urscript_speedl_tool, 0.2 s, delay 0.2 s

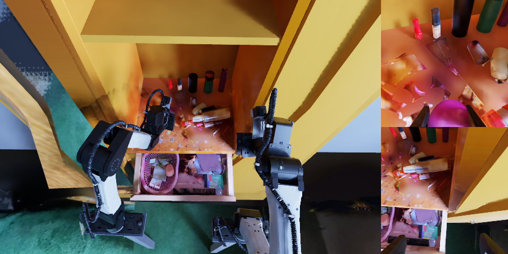R 203 619 361, -6 67 74, 100 0 7, 75. L -85 817 597, 26 46 85, 96 0 -30, 36. Camera 895, 1 84 54, 100 -2 0

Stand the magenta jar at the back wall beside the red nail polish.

speedl(in_tool([0.000, 0.000, 0.000, 0.00, 0.00, 0.00]), a=5) # right
rq_move(51) # right
speedl(in_tool([0.061, -0.062, 0.114, 0.33, -0.01, -0.19]), a=5) # left
rq_move(196) # left
